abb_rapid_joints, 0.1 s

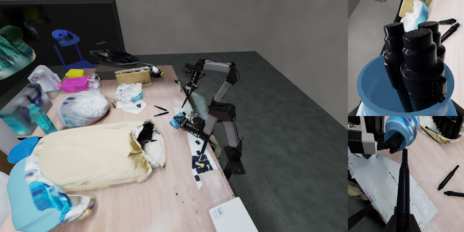R joints -23 72 72 -78 -33 -82, 249 -229 216, 37 45 -81, 86 -49 13, 15. L joints -38 115 31 82 4 64, 352 -65 109, 73 -68 -4, -32 -28 -91, 83. Camera 461 783 954, -7 -73 -68, -100 9 0
T_ROB_R: MoveAbsJ [-22.8,71.8,72.0,-77.8,-33.1,-81.9], vmax, fine, tool0;
T_ROB_R: g_MoveTo 14.6;
T_ROB_L: MoveAbsJ [-38.4,114.6,31.2,81.7,4.1,64.4], vmax, fine, tool0;
T_ROB_L: g_MoveTo 83.2;

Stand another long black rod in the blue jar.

T_ROB_R: MoveAbsJ [-6.9,71.8,88.3,-87.9,-14.5,-61.6], vmax, fine, tool0;
T_ROB_R: g_MoveTo 0.0;
T_ROB_L: g_MoveTo 41.9;
